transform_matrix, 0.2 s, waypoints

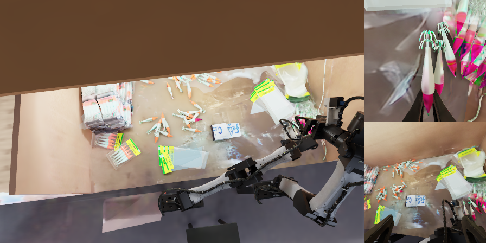R 232 -254 414, 72 20 -66, 1 -96 -28, 93. L 223 -369 31, 38 -46 -80, 9 -85 53, 14. Camera 37 226 1239, 28 -4 -96, -13 -99 0
right matrix: 0.693 0.008 0.721 0.232 -0.200 -0.959 0.203 -0.254 0.693 -0.284 -0.663 0.414; gripper: 0.093
left matrix: 0.921 0.094 0.377 0.223 0.274 -0.845 -0.459 -0.369 0.276 0.526 -0.805 0.031; gripper: 0.014

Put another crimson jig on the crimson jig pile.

right matrix: 0.696 0.015 0.718 0.232 -0.190 -0.960 0.205 -0.254 0.692 -0.279 -0.665 0.413
left matrix: 0.920 0.070 0.385 0.228 0.268 -0.831 -0.488 -0.379 0.285 0.552 -0.784 0.022; gripper: 0.026
